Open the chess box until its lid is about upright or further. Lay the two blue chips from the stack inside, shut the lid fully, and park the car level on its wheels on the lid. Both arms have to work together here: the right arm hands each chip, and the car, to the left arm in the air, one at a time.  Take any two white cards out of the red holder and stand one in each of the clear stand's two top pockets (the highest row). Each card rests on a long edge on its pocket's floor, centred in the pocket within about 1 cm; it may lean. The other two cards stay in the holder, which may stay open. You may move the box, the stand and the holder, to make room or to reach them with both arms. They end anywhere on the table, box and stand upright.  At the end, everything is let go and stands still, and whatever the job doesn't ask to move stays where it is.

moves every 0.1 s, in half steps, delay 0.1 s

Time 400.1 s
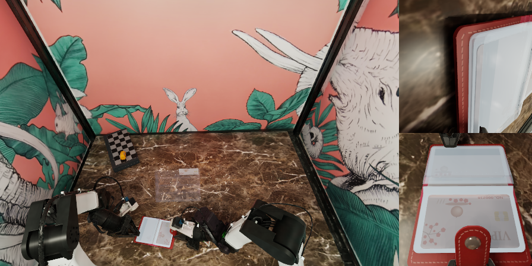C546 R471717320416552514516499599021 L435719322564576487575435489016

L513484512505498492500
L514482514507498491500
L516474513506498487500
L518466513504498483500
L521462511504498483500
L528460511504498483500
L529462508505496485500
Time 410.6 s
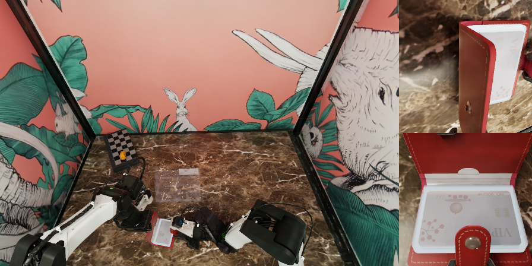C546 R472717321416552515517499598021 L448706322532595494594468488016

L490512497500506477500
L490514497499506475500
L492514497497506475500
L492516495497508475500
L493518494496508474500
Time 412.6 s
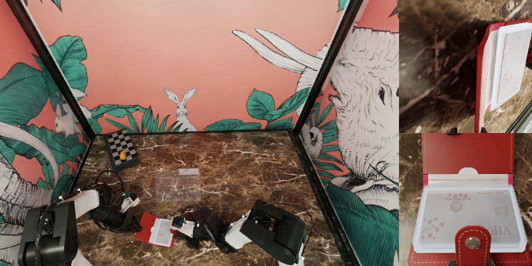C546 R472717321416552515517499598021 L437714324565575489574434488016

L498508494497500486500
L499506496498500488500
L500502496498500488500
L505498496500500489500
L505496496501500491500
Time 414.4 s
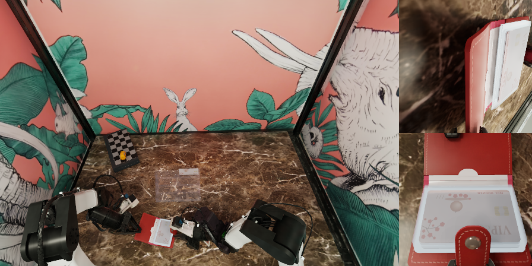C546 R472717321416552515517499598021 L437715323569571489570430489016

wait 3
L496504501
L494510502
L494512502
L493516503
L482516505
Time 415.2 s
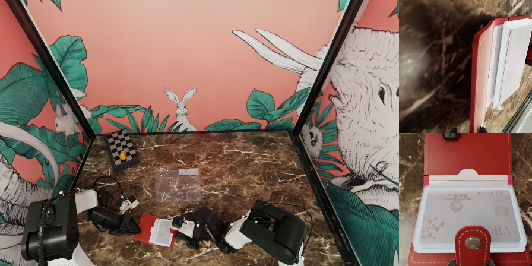C546 R472717321416552515517499598021 L437716322570570488570429491016

L471514509
L471496513505502502500
L474478516506506504500
L505470518505506502500
L530468512503506501500
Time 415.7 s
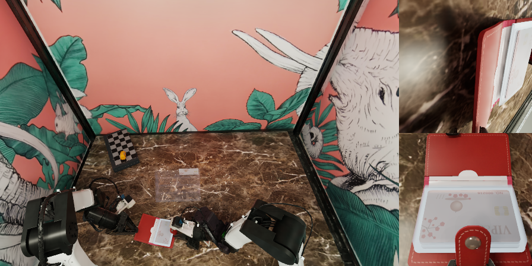C546 R472717321416552515517499598021 L433715324571570489569428491016

L555474509501504497500
L568474510
L552482512502498495500
L545490513502494495500
L540496515504494494500
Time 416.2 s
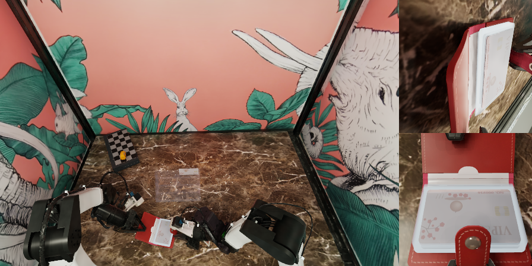C546 R472717321416552515517499598021 L443713324571569485568427490016

L540500515505494496500
L532496516507496495500
L529496521511496496500
L526496522513498495500
L530496523513500495500
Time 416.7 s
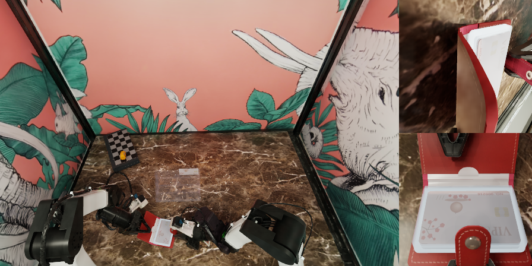C546 R472717321416552516518499598021 L448714323572568484568427493016

L529496519511498494500
L528496517511498494500
L534494517510500492500
L531490514510500492500
L528488513507500491500
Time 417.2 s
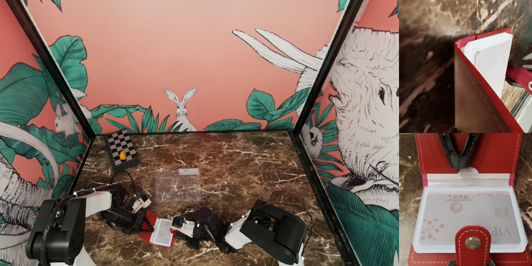C546 R472717321416552516518499598021 L450716324571569486569428492017

L526486512509500490500
L524484512508500488500
L524484512508500488500
L524484512508502488500
L523484510507502489500
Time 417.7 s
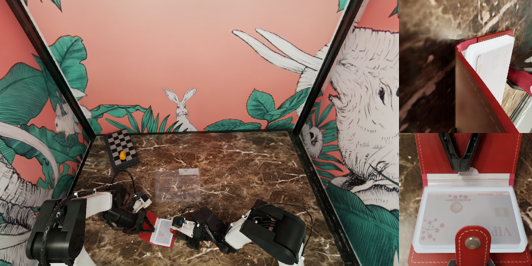C546 R472717321416552516518499598021 L450716324571569486569428493017

L523484510507502489500
L523484510507502489500
L523484510507502489500
L523484510507502489500
L521484511507502489500
L521484511508502488500
L523484510507502489500
L516486509507502491500
L509488507508502493500
L502490506509502495500
L495492504507502497500
L485482506507502497500
L473472508507502497500
L464464512506500498500
L459460516506502500500
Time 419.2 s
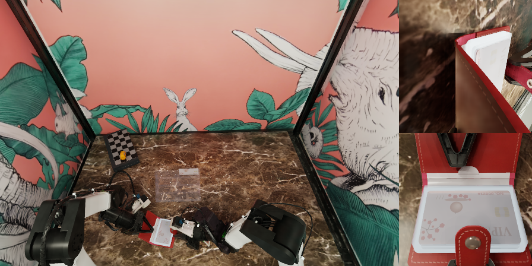C546 R472717321416552516518499598021 L448714324572568487568427493017

L453458516507504502500
L449458511505506502500
L442458509503506503500
L439462504502506506500
L456478496500508506500
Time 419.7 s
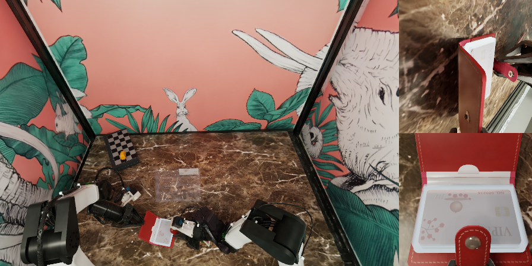C546 R472717321416552515518499598021 L439705329574567492566426491017

L472492489496508506500
L484502487496510506500
L486504492497508508500
L486504497498506507500
L485504499498504507500
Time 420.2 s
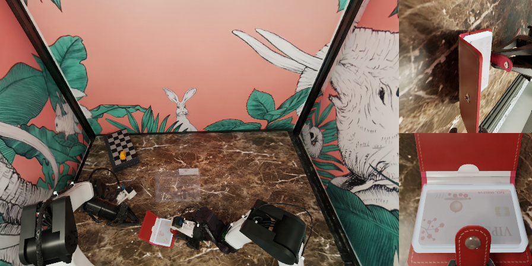C546 R472717321416552515518499598021 L437704327574567489566425490017

L487504499500504506500
L491504499
L495502498
hold
hold
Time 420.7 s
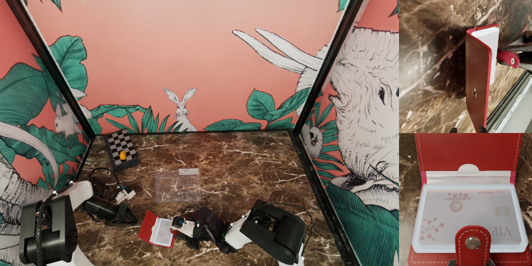C546 R472717321416552515518499598021 L435704327572569488568427488017

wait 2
L513480499
L524460495
L547462493
L565470490
L573488489
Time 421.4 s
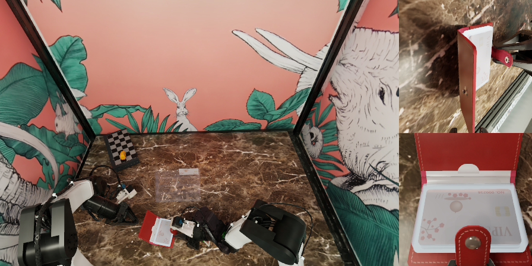C546 R472717321416552515518499598021 L439701326570570487569429486017

L573506489498492494500
L549522499498490494500
L528530506502490495500
L508536514504492494500
L499542513504494494500
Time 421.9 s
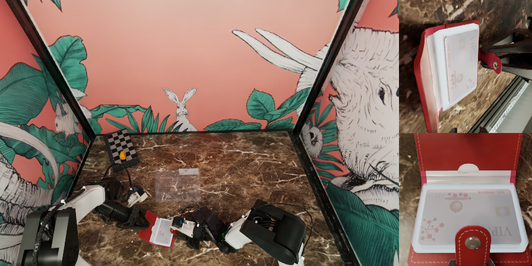C546 R472717321416552515518499598021 L447704324570570486569429488017

L490544512502494495500
L483542511504496494500
L480538510507498495500
L481538507507500495500
L482536503507502497500
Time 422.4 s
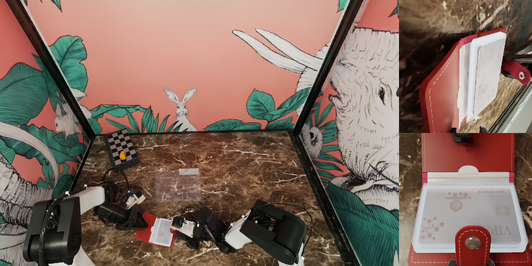C546 R472717321416552515518499598021 L443712326571569487569428492017

L484534502507502497500
L489526500506502500500
L495518498506504500500
L511500496506504498500
L524486495502502495500
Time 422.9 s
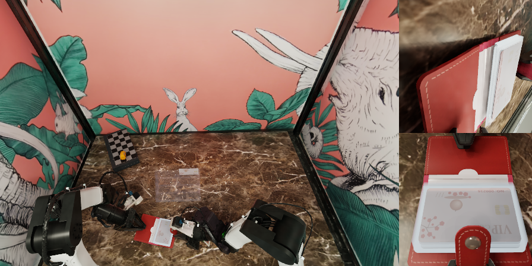C546 R472717321416552515518499598021 L441715327572569488568427490017

L538486494
L547486493
L547486495502498493500
L534490500503494492500
L529492504503494492500
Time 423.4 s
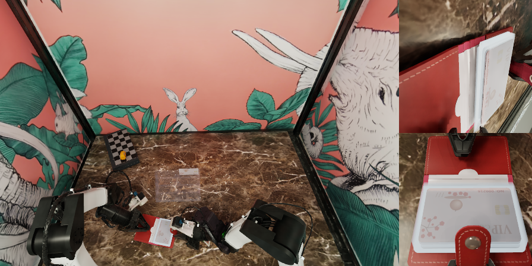C546 R472717321416552515518499598021 L446715325572568485567427489017

L529492502504494494500
L532490501504496494500
L532490501504496494500
L530490501503496492500
L530492501503496492500
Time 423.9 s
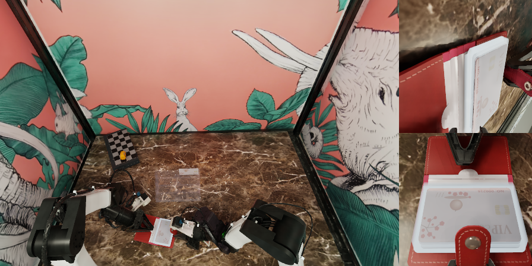C546 R472717321416552515518499598021 L449715325572568486567427490017

L524492502503496492500
L520490501504496494500
L514490503506496493500
L513490501506498493500
L513490499504498494500
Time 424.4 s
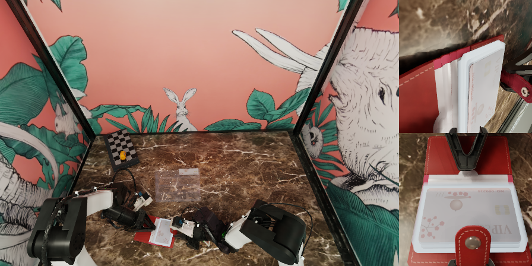C546 R472717321416552515518499598021 L451715325572568486567427491017

L513490499504498494500
L513492499504500494500
L509494501
L504498500
hold
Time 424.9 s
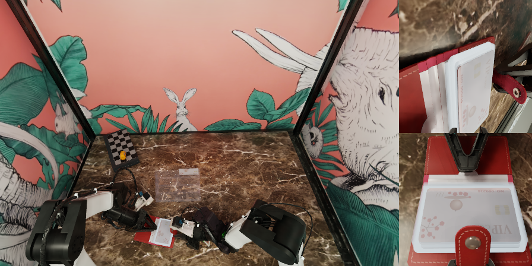C546 R472717321416552515518499598021 L453713325574566488565425490017

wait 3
L500502500499500498500
L502506499498500494500
L504508500499500492500
L504512499498500490500
L504514499498500488500
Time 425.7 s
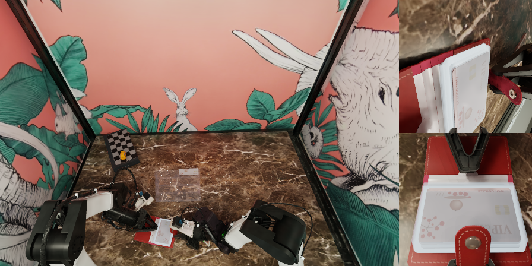C546 R472717321416552515518499598021 L453713325576564488563423490017

L504516499498502488500
L502514499498502490500
L501512502499500492500
L499512503500500494500
L498512501
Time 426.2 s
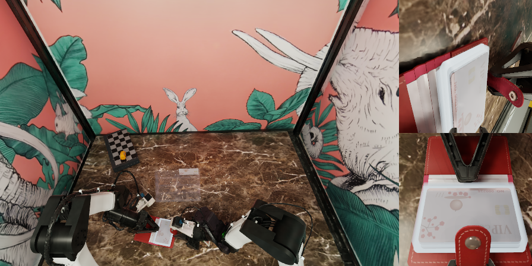C546 R472717321416552515518499598021 L455715325579560487559420490017

L497512499
L496510500
L496510500
L496510500
L496510500
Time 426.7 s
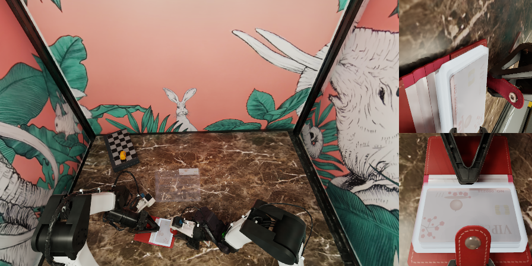C546 R472717321416552515518499598021 L455715325580559487558419490017

L496508500
L498504501
hold
hold
hold
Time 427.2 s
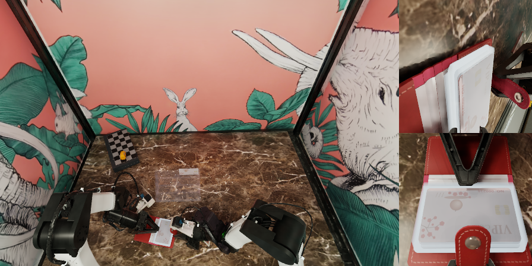C546 R472717321416552515518499598021 L454716325580558487558419490016

hold
L500502500
hold
L500504500
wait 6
L502500499
hold
hold
L504498499
L504498499
L506498498
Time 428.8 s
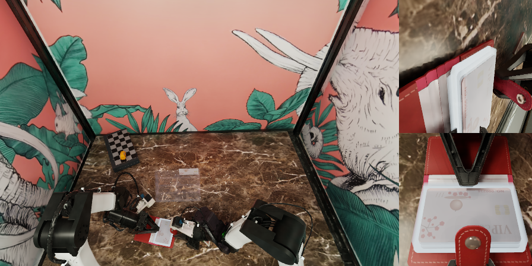C546 R472717321416552515518499598021 L454717325580558487558419490016

L506498500
L506498500
L508498499
L509496501
L507496502
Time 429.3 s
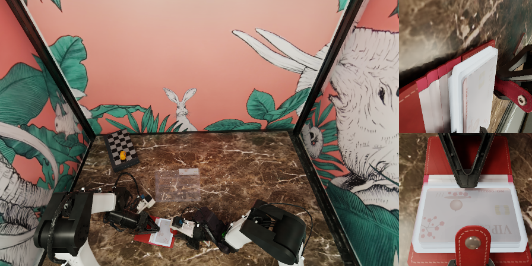C546 R472717321416552515518499598021 L455717325580558487558419492016

L505494502
L503494501
L503494501
L503494501
L503494501
L503494501
L501496502
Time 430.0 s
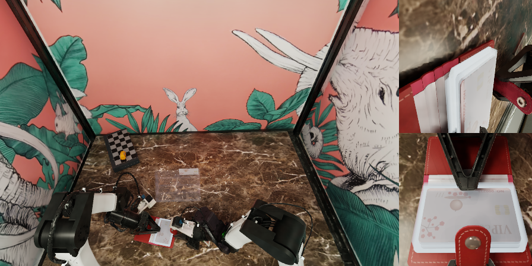C546 R472717321416552515518499598021 L456717325580558487558419491016

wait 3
L500500500
L502498499
hold
L502496499
L502496499
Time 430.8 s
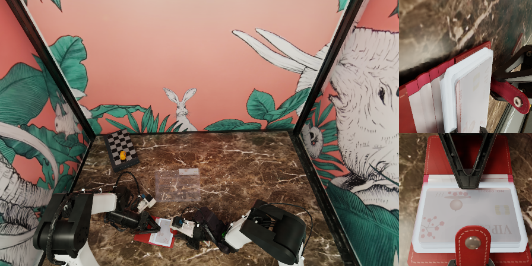C546 R472717321416552515518499598021 L456716325580559487558419491016

L502494499
L500494500
L500492500
L499494498
L501494497
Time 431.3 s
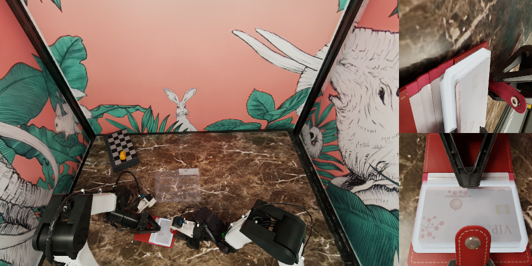C546 R472717321416552515518499598021 L456716325580559488558419490016

L501496497
L500496500
hold
hold
hold
hold
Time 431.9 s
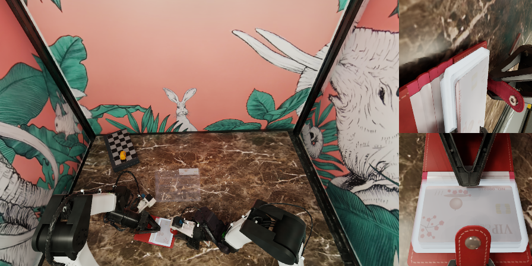C546 R472717321416552515518499598021 L456715325580559487558419491016

hold
hold
hold
hold
hold
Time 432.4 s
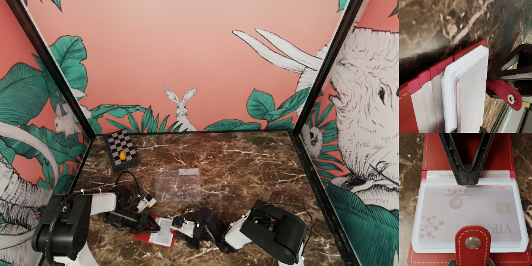C546 R472717321416552515518499598021 L456715324580558487558419491016

hold
L499502503502500499483
L499504503502500499483
L498506501
L496508501
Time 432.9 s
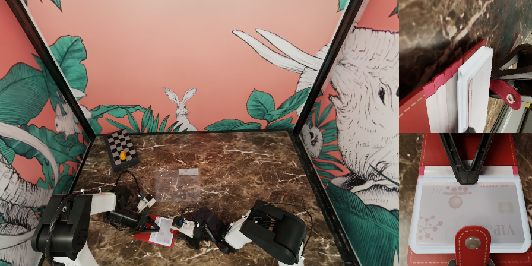C546 R472718321416553516518499598021 L456715325580558487558419491000

L496510501
L496510501
L496512501
L494514500
L496514500
L496514500
L496512501
L496512500
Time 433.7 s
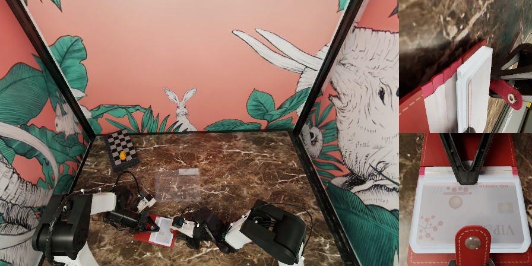C546 R472718321416553516518499598021 L456715325580558487558419490000

L496512500
L497510499
L498508501
L498508501
L498506501
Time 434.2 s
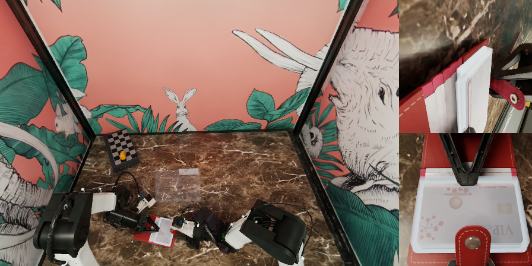C546 R472718321416553516518499598021 L455716325581557487557418490000

L498506501
L498506501
L498506501
L498506501
L499504498
L499504498
L499504498
L497504499
L497504499
L497504499
L491500499
L485494501
L479490501
L474486504
L469482503
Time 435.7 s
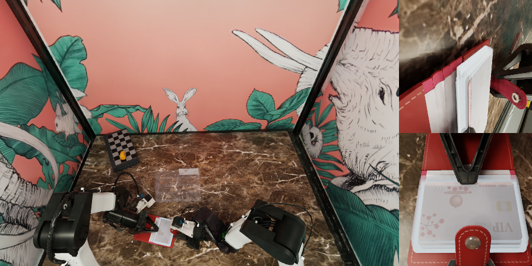C546 R472717321416552516518499598021 L454716325581558488557418491000

L469478503
L459474505
L450470504
L442468505
R507510495 L439468502
